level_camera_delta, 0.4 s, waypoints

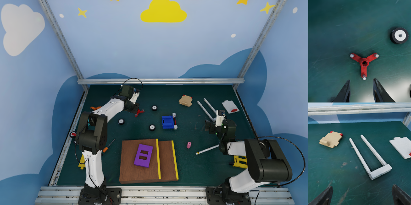R 349 814 510, 0 45 90, 100 1 -1, 92. L -136 815 611, 17 86 47, 93 1 -36, 34. Camera 892, -1 78 63, 100 1 0

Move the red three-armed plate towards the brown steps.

R500500500 L509506505500503499499
